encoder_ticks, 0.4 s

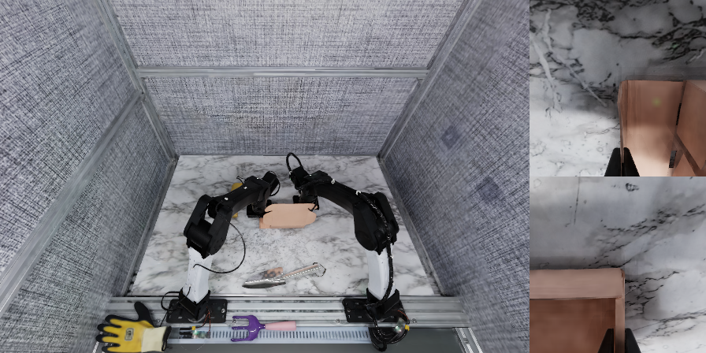R joints 30 121 94 -57 2 28, 370 -94 42, 11 1 -99, 4 -100 -1, 8. L joints -32 119 89 -55 -4 -35, 352 95 36, 12 2 -99, 4 -100 -1, 2. Camera -124 72 881, 64 0 -77, 0 -100 0
2393,3419,3118,1400,2072,2363,8,1679,3396,3058,1419,1997,1653,2

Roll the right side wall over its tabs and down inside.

2392,3445,3115,1409,2065,2348,22,1679,3396,3058,1419,2001,1653,0
